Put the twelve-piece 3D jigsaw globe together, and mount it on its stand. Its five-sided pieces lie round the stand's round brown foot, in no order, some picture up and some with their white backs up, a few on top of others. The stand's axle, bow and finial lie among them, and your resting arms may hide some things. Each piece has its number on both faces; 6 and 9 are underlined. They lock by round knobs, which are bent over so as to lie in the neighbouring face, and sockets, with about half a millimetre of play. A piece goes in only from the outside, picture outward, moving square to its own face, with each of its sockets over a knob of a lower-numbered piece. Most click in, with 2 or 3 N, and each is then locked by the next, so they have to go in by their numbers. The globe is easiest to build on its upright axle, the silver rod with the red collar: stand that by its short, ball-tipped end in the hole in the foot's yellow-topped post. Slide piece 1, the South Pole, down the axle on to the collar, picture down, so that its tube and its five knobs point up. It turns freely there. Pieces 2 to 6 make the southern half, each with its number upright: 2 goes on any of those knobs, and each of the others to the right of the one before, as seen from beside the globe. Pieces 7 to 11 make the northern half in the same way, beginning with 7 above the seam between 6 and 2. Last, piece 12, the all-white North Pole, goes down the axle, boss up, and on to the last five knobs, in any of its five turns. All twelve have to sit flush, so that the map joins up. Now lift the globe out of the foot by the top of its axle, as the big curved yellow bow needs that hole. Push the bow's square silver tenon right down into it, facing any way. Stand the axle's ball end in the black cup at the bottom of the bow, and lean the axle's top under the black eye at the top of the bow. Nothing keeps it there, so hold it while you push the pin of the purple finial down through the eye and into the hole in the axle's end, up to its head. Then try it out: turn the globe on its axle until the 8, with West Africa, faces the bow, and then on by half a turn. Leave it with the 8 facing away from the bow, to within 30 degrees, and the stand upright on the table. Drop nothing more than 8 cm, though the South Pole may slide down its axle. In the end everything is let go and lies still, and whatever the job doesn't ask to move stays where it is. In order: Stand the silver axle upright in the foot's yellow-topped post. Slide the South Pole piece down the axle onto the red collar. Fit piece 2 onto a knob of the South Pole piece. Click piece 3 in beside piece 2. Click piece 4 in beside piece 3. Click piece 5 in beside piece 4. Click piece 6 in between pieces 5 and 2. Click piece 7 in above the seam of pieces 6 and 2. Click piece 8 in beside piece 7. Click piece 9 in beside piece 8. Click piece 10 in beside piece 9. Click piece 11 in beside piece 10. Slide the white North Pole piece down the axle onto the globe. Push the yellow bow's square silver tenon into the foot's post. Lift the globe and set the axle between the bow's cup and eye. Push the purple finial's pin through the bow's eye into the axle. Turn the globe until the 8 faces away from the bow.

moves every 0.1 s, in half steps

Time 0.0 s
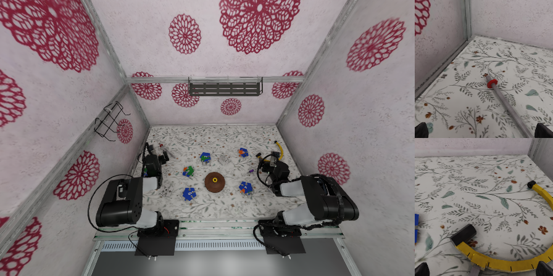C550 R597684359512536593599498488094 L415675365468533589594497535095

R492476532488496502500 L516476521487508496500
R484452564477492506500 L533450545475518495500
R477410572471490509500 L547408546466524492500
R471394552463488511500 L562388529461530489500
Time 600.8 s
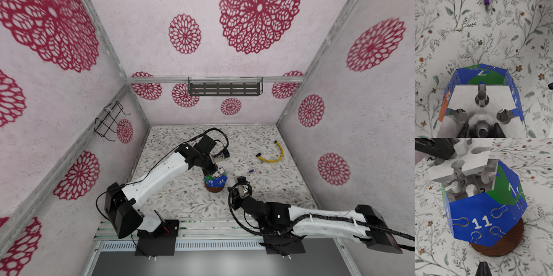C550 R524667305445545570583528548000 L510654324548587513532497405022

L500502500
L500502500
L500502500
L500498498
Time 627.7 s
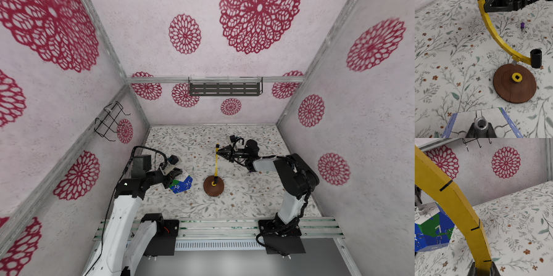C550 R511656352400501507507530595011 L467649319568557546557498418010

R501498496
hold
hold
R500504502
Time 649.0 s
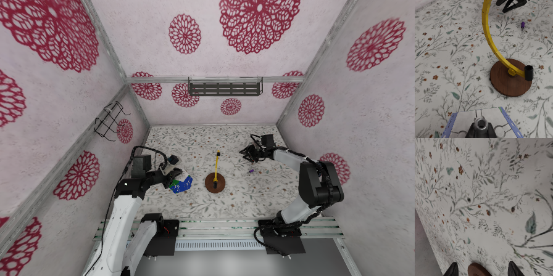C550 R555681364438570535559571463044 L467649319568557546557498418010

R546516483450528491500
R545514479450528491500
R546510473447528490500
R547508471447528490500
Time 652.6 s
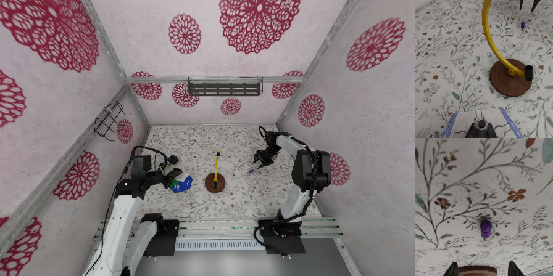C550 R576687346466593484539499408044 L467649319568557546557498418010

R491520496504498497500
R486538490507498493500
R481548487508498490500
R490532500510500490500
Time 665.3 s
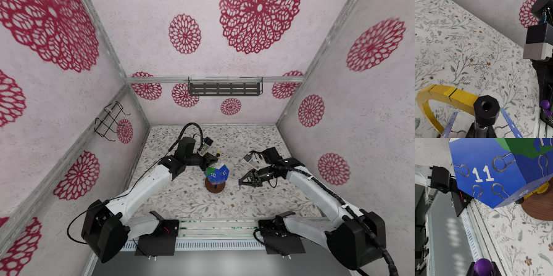C550 R536653308413548488532574559013 L511642332585546525543464417010

R480438546536504495490 L506498501500506508492
R479440553534506496490 L504496497501506506492
R476434555536506497490 L502496498501504504492
R474426566538506499490 L502496498
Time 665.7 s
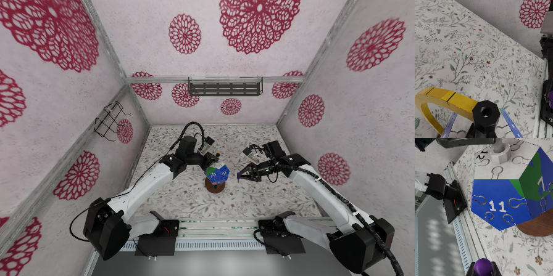C550 R534645313414552496535563569013 L512642332585547524543464417010

R471428575537508501490 L502496500
R471426583537508501490
R467424586537508503490
R467420586538508505490 L500496498
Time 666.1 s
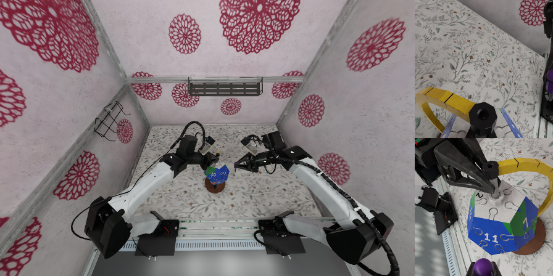C550 R530636323415553505538553576013 L512642332584548523543465417010

R465418584538508505490 L500496498
R461418583536508507490
R456422580534508508490
R463436564530506507490
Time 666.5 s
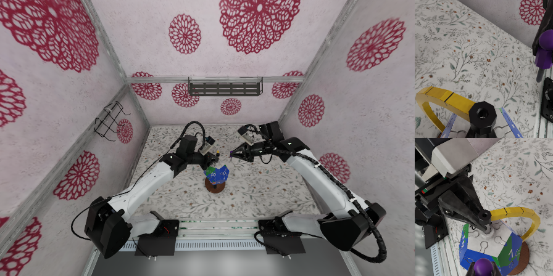C550 R526628331415551512539545580013 L512642332584549523543465416010

R457452553524506508490
R455462543520506507490
R450466540520504507490
R456464539518504509490
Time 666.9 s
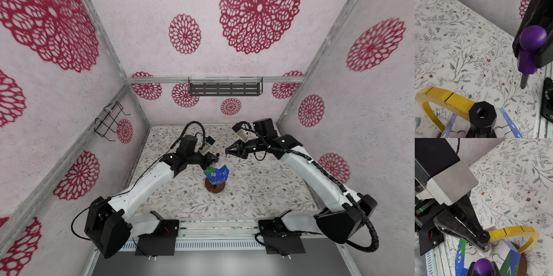C550 R519627336416552514539542582013 L512642332584549523543465416010

R462462536518506509490
R467462533518506511490
R467462531518504511490
R469462530518504511490
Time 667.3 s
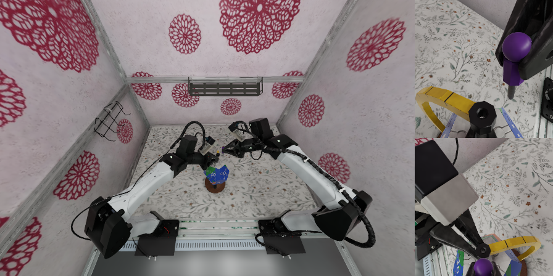C550 R516628337416552515540542582013 L512642332584549523543465416010

R469464528516504509490
R469464528516504509490
R471460528518504509490
R477460527518504511490
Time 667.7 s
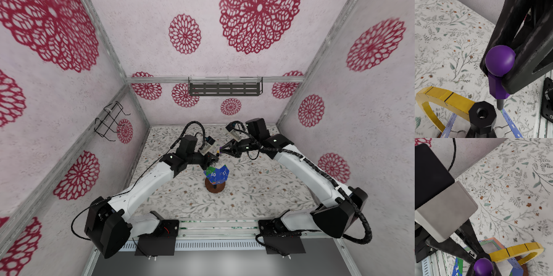C550 R513628338416552515540541582013 L512642332584549523543465416010

R482460524516504511490
R484458523516502511490
R486460521516502511490
R486462521516502509490
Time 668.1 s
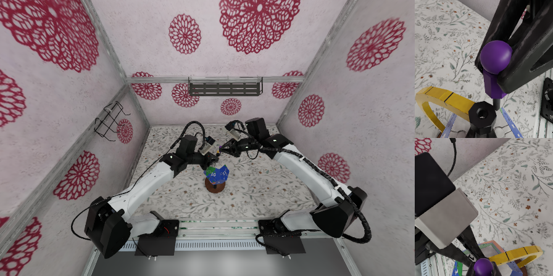C550 R513627339416551516540541582013 L512642332584549523543465417010

R487464519516502509490
R490472514512502508490
R494482509507500505490
R497492507
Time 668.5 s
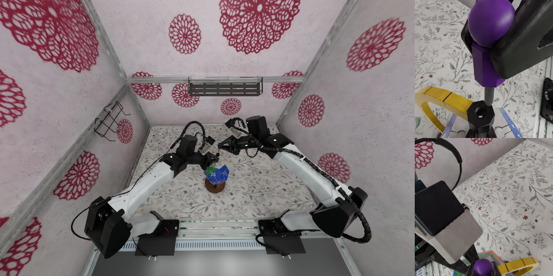C550 R511624340414547520540538584013 L512642332584549523543465417010

R498496502
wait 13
R500506498 L498500502
R500510498 L497500505
R500514500 L497502505
R500518498500500498490 L499502504
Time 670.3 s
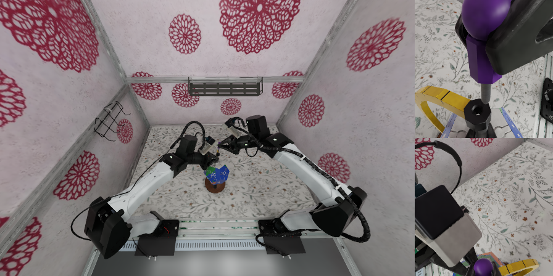C550 R511623341414547520540537584013 L512642332584549523543465417010

R498520498
R498522500502498498490
R498518500
R498514502
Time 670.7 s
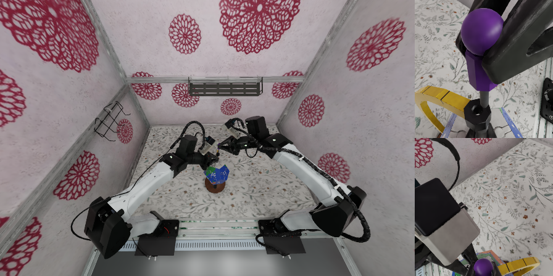C550 R511625340414548519540538584013 L512642332584549523543465417010

R498512502
R498512502
R498512502
R498512502 L499502504
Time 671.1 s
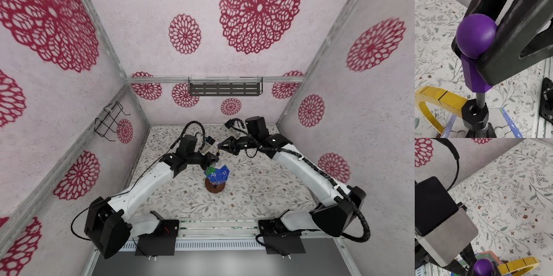C550 R511626341414548519540538584013 L512641332585548522542465416009

R498510500 L499502504
R498504500 L499502504
L501504504
L500506502
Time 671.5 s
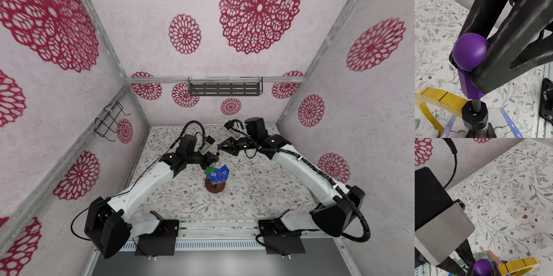C550 R511626341414548519539537584013 L512641332585548522542465416009

L500506502
L500504502
hold
hold
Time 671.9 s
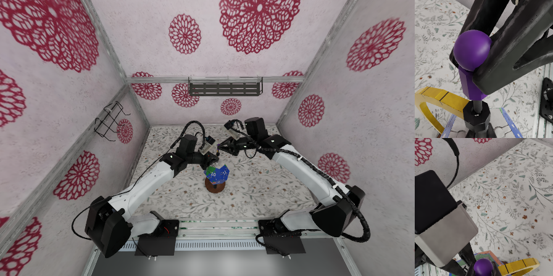C550 R511627341414548519539537584013 L512642332585548522542465416010

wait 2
R500498500496500499490 L498502502498498500492
R498498500494500499490
R500500502 L499502504
R503500504 L499502504496498501492
R503498504 L499502504
R503498504
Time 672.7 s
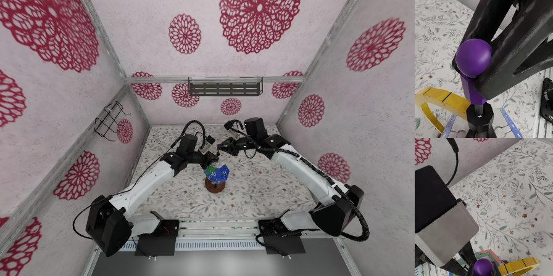C550 R511627341415549519539537584013 L512642333585549522542464417010

R502498502
R502500502
R504500501
R504502501
R502504498
R499506492
R499508492
R501510494
R501508496
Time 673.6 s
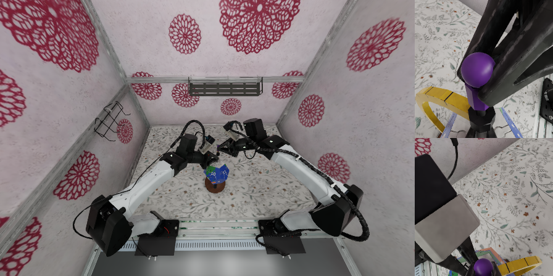C550 R511629340415549518539538584013 L512642333584549522542464417010

hold
R502496500
R502494500
R502494500
R502494500
R502494500
R502494500
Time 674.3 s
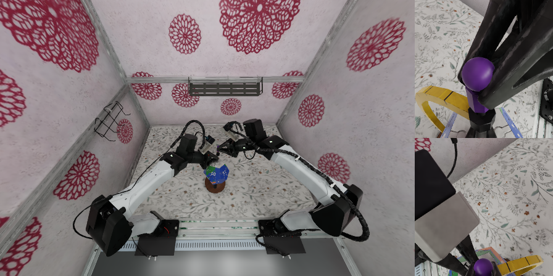C550 R511629340415549517539538584013 L512642333584549522543464417010

R502494500
R502496500
R502496500
R500496498
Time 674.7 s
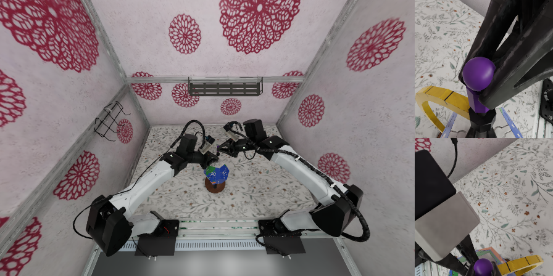C550 R511629340415549518539539583013 L512642333584549522543464417010

R500496498
hold
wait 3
R502502500 L502500498
R502504498500500502490 L505500495500502500492
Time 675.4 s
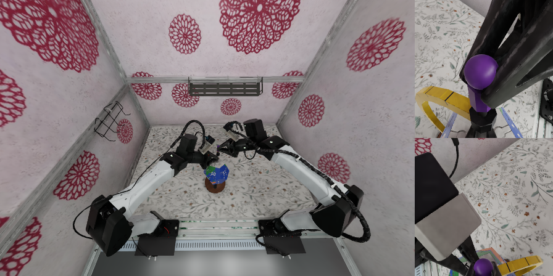C550 R511629340414549518539538584013 L512642333584549522543463417010

R501508496 L505500495
R499512494 L503500495
R498508498
R498510500
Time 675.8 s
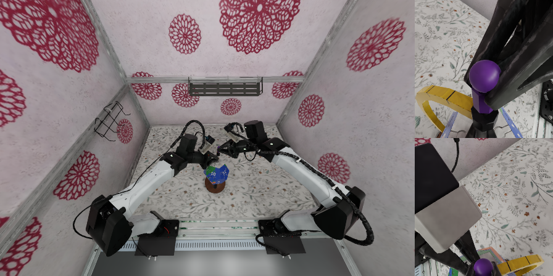C550 R511630339414548518539538584013 L512642333584549522543463417010

R498510500
R498510498
R497510496
R499510494
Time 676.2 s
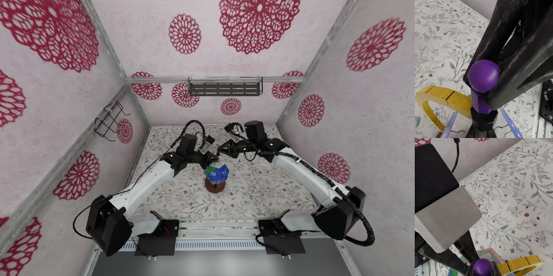C550 R511630339414547519539538584013 L512642333584549522543463417009

R502512498
R504512501496502499490
R502516498
R497518494
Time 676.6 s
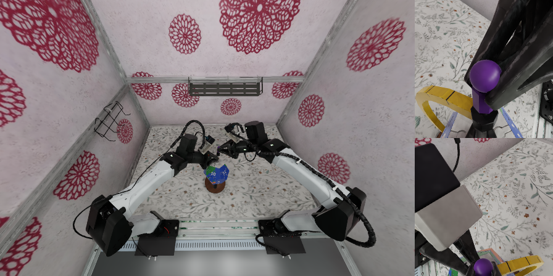C550 R511630339414546519539538584013 L512642333584549522543463417009

R497522493
R499524492495500497490
R499524492495498495490
R497524494493498495490
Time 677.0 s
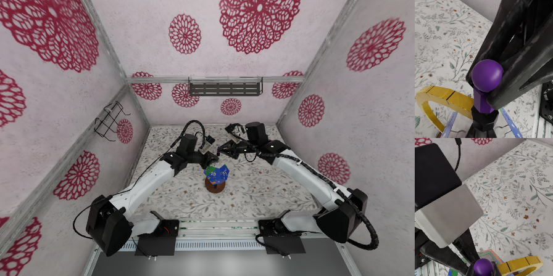C550 R511630339413545520539537584013 L512642333584549522543463417009

R499522496493500493490
R500520500493500493490
R500520500493500493490
R500520500493500493490
R500520500493500493490
R500520500493500493490
R500520500493500493490
R500520500493500495490
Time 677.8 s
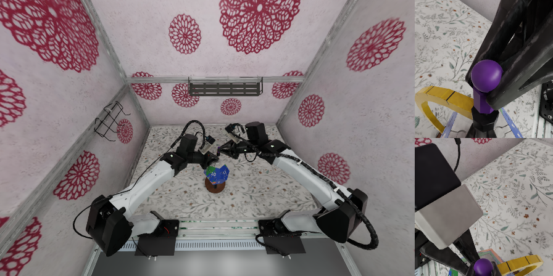C550 R511630339413546520539538584013 L512642333584549522542463417009

R500520500495500495490
R500518500495500495490
R500518500495500497490
R500518500
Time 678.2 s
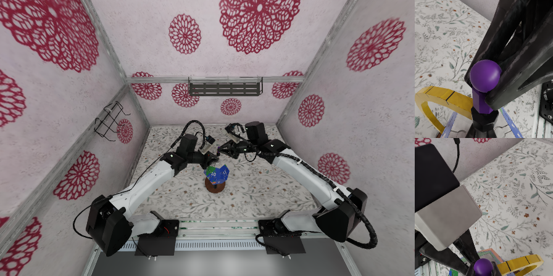C550 R511630339414546520539538584013 L512642333584549522542463417009

R500518500
R500518500
R500510498 L500500500
R502504498498498498490 L502500500502500502492
R502506498
R502506498 L504498499
R502508498
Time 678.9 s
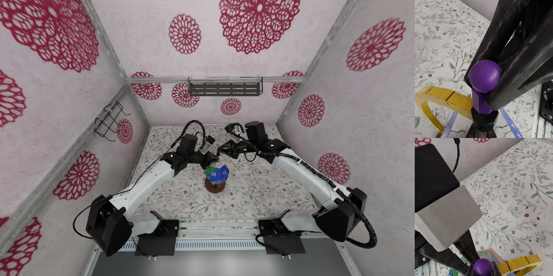C550 R511630339414546520539538584013 L512642333584549522543464417010

R502510500
R497512496
R495512493
R494510491
R496510491
R502496498
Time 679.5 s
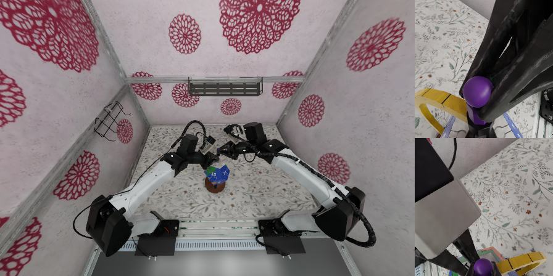C550 R511632338414548518539539583013 L513642333584549522543464417010

R504496497
R506498499
R508498499
R508500500
R506502501
R503504495
R498506490
R500508490
R502510489
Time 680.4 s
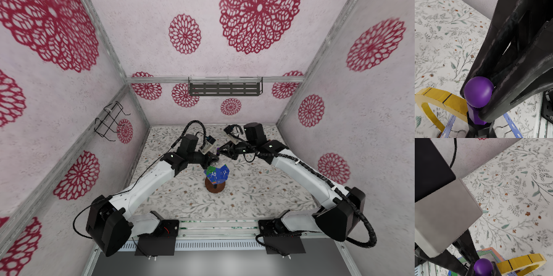C550 R511632339414547519539538584013 L513642333584550523544465417010

R502510489
R502510489
R503510493
R505508495
R505508495
R505508495
R505508495
R505508495
R505508495
R505508495
R505508495
R505508495
R504504497
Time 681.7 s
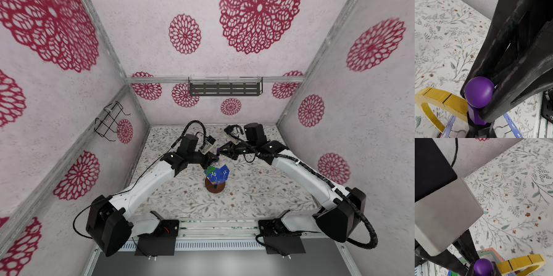C550 R511632338413546519539537584013 L513642333584550523543465417010

R502502500
R502502500498502498524
R502502500498502498524
R502500500498502498519
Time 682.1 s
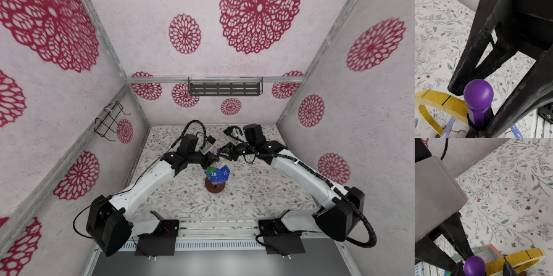C550 R511635338415550517541540582036 L513641332585549521541464416010

R498482502505500505500 L497504505
R494470503510498508500 L497504505
R494470503510498508500 L497504505
R514460499510498508500 L497504505
R534450496509500506500 L497504505
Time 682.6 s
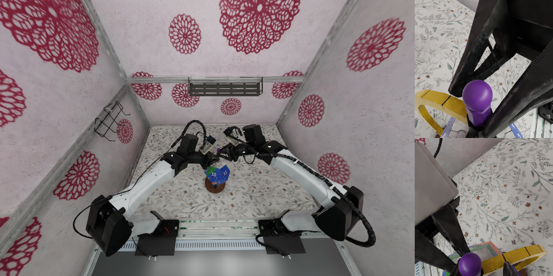C550 R512636338416551517541540582036 L513641332585549521541464416010

R553446488507498507500 L497504505
R566444484507496505500 L497504505
R573468476498488502500 L497504505
R571496464490478500500 L497504505
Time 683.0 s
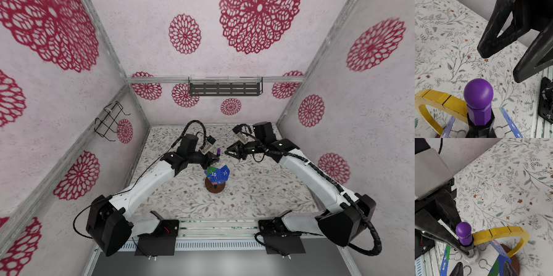C550 R522632338416551518542541581036 L513641332585549521541464416010

R548506463488478500500 L497504505
R541524458480474504500 L498504502
R533532457475472509500
R531534462474474511500
